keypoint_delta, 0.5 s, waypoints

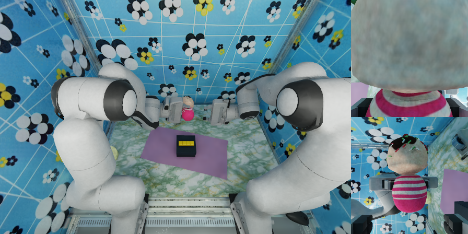R 170 640 547, -100 9 0, 9 100 0, 77. L 66 652 574, 100 9 -1, 9 -100 0, 66. Camera 881, -1 77 63, 100 1 0

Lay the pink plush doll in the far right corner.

R440509500499495500500504500 L500500500500506501501495500
